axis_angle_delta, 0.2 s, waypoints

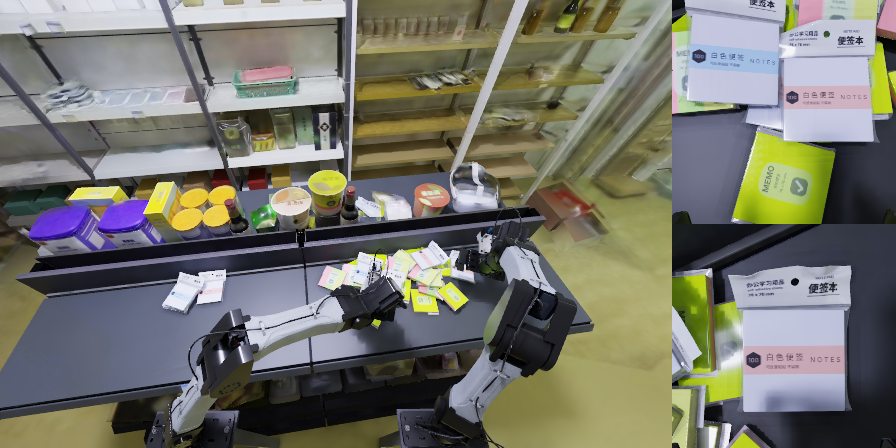R 411 -490 92, 42 1 -91, -24 -96 -12, 92. L 297 -156 112, 56 -25 -79, -29 -95 10, 92. Camera -48 -52 854, 65 0 -76, -1 -100 -1

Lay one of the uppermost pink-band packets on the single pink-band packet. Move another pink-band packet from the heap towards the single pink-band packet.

right position: 0.3 -0.1 0.2; rotation: 0.18 -0.97 0.14 0.6
left position: 0.3 -1.6 0.1; rotation: -0.61 -0.73 0.32 1.7
